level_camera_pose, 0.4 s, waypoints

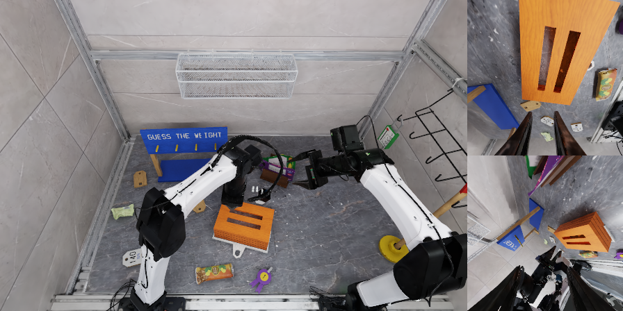R 197 636 466, -69 65 32, 24 62 -75, 64. L 1 744 417, -5 100 3, -11 2 -99, 30. Camera 891, 1 77 64, 100 -1 0
R549659367431565532524562425064 L500686354495600503489502401030

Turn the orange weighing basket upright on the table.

R555662365430567524526555421065 L510684349500600501476500403029
